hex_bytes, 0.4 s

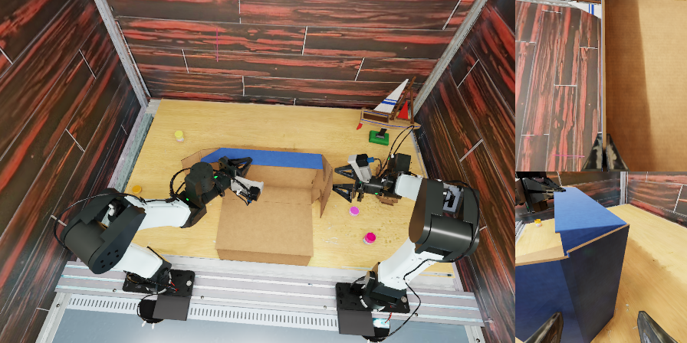R 257 753 468, -90 25 36, 39 9 92, 68. L -21 691 491, 70 10 71, -1 99 -13, 2. Camera 883, 1 84 55, 100 -1 0

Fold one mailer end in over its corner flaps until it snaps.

8496A29138227FE7FB40B81D7F68037EC82880DFFF
